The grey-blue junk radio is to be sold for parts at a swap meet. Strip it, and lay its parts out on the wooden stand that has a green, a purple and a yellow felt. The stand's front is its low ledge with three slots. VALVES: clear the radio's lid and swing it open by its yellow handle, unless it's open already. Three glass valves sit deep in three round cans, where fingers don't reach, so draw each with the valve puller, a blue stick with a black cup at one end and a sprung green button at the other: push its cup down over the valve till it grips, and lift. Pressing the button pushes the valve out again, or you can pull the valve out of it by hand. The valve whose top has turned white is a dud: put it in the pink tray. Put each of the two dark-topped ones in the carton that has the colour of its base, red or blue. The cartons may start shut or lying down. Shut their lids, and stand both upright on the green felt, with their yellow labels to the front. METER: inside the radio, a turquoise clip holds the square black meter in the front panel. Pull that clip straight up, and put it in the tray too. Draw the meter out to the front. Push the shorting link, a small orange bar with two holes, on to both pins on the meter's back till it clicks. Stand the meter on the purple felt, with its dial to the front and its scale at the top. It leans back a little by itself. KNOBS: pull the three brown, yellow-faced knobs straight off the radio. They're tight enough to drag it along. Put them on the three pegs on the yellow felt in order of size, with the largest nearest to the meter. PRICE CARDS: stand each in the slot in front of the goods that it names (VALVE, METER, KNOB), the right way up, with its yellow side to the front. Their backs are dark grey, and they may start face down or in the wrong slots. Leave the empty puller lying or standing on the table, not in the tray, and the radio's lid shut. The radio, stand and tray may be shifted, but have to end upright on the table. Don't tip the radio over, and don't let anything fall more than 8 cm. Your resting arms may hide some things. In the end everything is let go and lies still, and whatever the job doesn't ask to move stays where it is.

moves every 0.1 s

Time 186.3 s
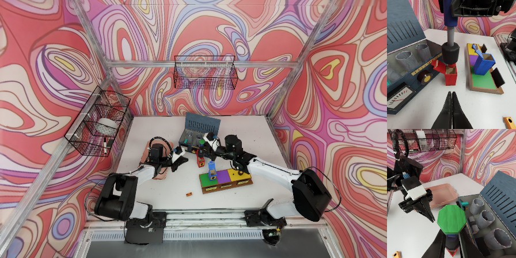C550 R509669363417530546549502587020 L491692355589535528531498405000

L501483502506502496500
L501491502503501498500
L501496502
L500498502
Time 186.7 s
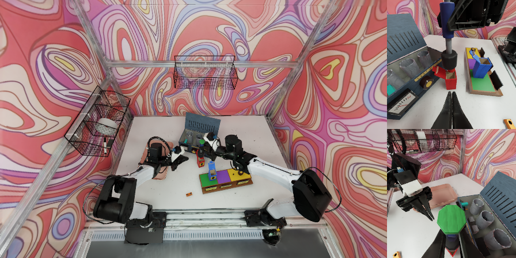C550 R509669362417530546549502587020 L491689355591531528529501404000

L500499502
L500499502
L500499502
hold
hold
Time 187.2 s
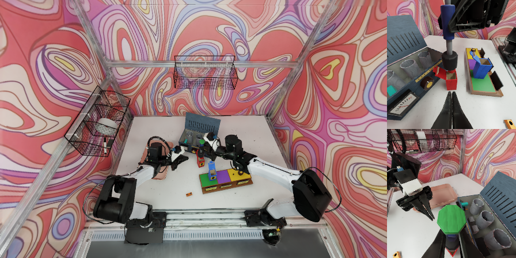C550 R509669362417530546549502587020 L491688355591531528529501404000

hold
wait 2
R498504501 L501500498495499503500
R495507502501500501490 L501499496491499506500
R495512502 L504486496489498509500
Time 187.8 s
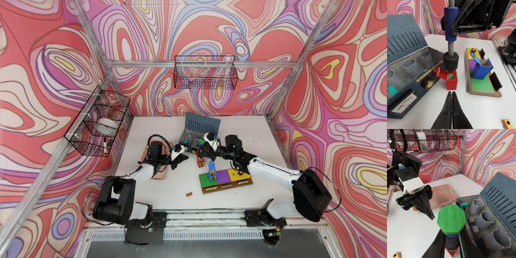C550 R509668362416529546549501587020 L491686356590533528530498405000

R496517502 L506476496489497512500
R497525502 L511465496490499514500
R498529502 L511461496491499515500
R499530501 L511462497491499515500
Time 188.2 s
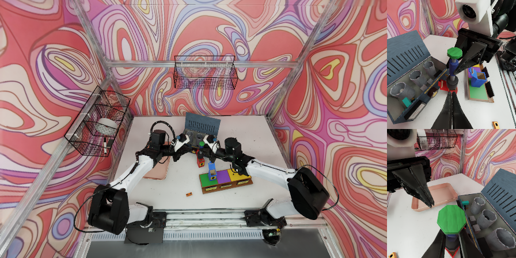C550 R509673362416529546549501587020 L496670358587540527530499405000

R499529501498501498490 L510465496492499515500
R499520502 L511471499495498513500
R498512503 L513478505497498511500
R498509503 L520501509497498509500
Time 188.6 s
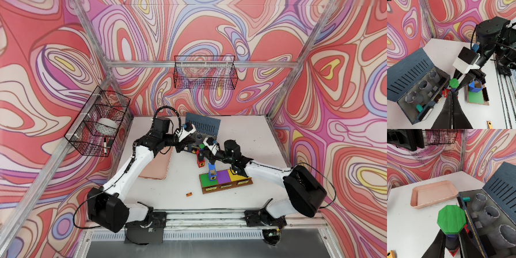C550 R509677362416530546549501587020 L502651360584546529530505405000

R498510502 L527516512497499506500
R498511502 L527531511497499505500
R499511502 L525534512499499503500
R499511502 L515536510499498502500
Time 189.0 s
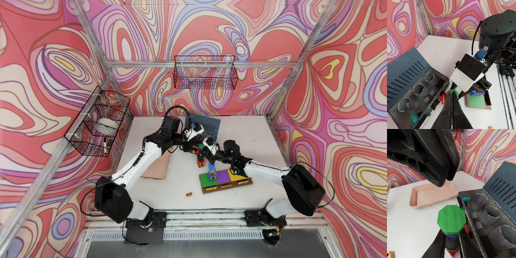C550 R509679362417530546549501587020 L509657361582550526528503404000

R500507501 L508542506498498502500
R500503500 L501546502496497504500
L499547499494497505500
L499540499495498505500
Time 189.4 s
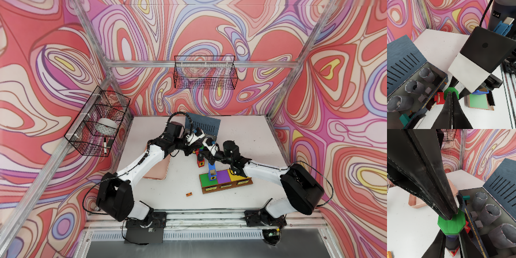C550 R509680362417531547549501587020 L510666362581552525529501404000

L500537499495498505500
L499536498494498506500
L498536497493498507500
L498535496492498507500
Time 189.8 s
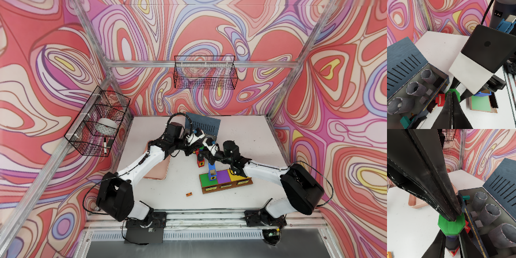C550 R509680362417531547550502587020 L510666362582551526529502404000

L497535496492498507500
L497535496492498507500
L497535496492498507500
L497532496492499507500
L497521496494499505500
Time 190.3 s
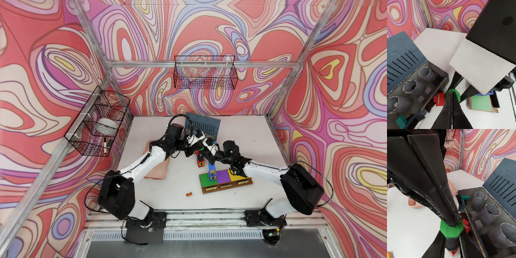C550 R509680363417531547550502587020 L510670362581552526530501405000

L497521495494499505500
L497521495494499505500
L497511494494499505500
L497501494494499504500
L496487493495500504500
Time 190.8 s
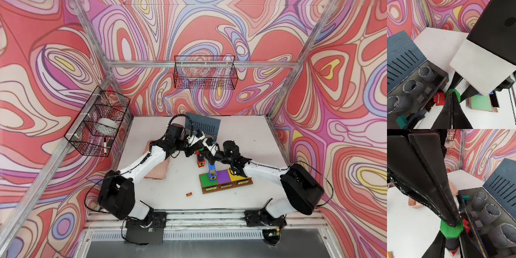C550 R509680362417531547549501587020 L510670362580554525530500405000

L497473494496500502500
R502495500497500499490 L490463491498501501500
R503490499495500497490 L483458488500503500500
R501481506494502496490 L474456486502503498500
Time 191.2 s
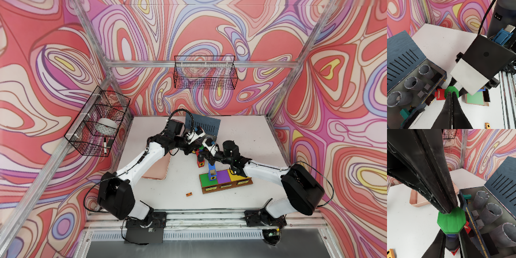C550 R509680362417533545548502587020 L508664361578558523531496405000

R499470515494505496490 L470449485505505496500
R494465531495509495490 L470453496508505493500
R492467542494513493490 L473461507510506492500
R489477552492516491490 L477483523511505491500
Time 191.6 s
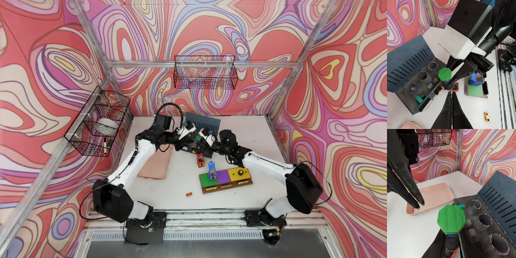C550 R505669369420536548552502585020 L498656362579556526532498405000

R488491555488517489490 L481498536511505491500
R488500554487517489490 L481513549510504490500
R489501552488517489490 L479520556511504490500
R490502549490516490490 L476523559511503489500
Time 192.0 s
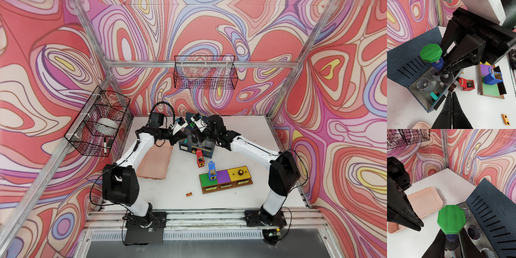C550 R497664389432547556564502576020 L488667379581552529535496407000

R491503547491516491490 L476523559512503489500
R491506541491514492490 L477519557513503490500
R491508537492513493490 L478513557515502491500
R492507531493511495490 L481502552517502492500
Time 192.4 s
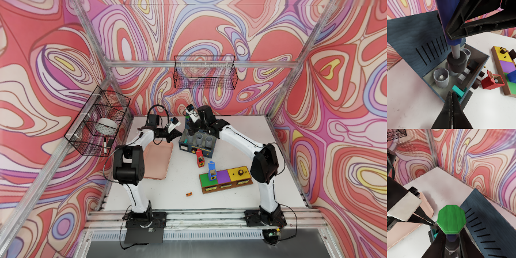C550 R491665403441554560572501569020 L480684396582548531539493408000

R493506527495509496490 L484497547517503492500
R495511523496508497490 L496496538515503493500
R497516522497508497490 L505497532513504494500
R500520515498507498490 L512496520510504494500
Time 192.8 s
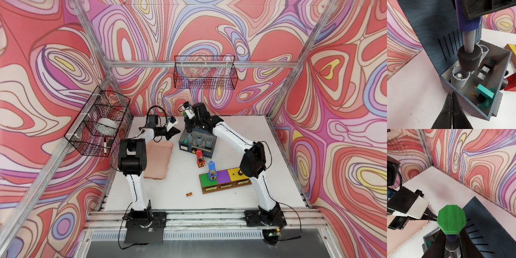C550 R488668411446557562576501565020 L477692407583544535540497409000

R502519509498506499490 L514493514507503495500
R503510505499505500490 L513486508506504495500
R502503505500504501490 L511483505506504496500
R501499505501503501490 L506483505506503496500
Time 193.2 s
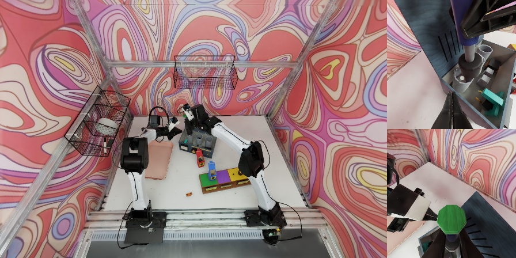C550 R488673411448559562577501564020 L479694409583543535540498408000

R501498505501503501490 L504482505506503496500
R501498504501503501490 L504483504506503496500
R501498504501503501490 L504483504505503497500
R501499504501503501490 L503485503505503497500
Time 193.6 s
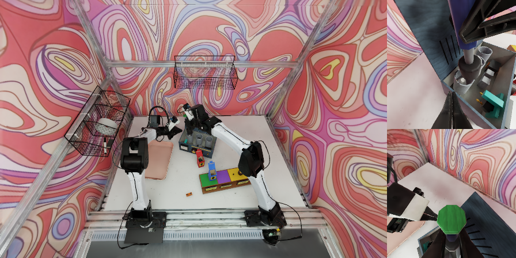C550 R489672412449559563578501563020 L479692410584540536539499408000

R500499503 L503488502504502498500
R500500502 L502494500502502498500
L501497499
hold
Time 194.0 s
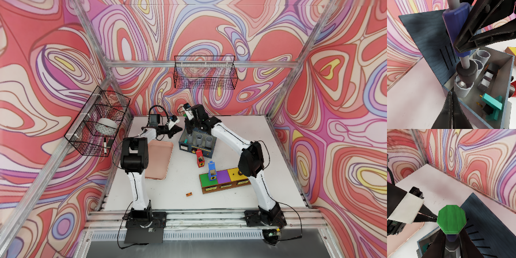C550 R489672412450558564579501562020 L480690410586538535537501407000

hold
hold
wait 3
R500504499
R501508498
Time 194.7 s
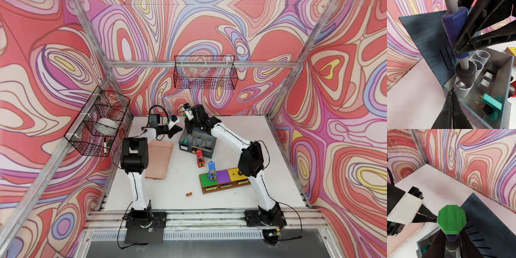C550 R488673412450558564579501562020 L480690410586537535537501407000

R501513498
R501513498
R500506500
R498503502
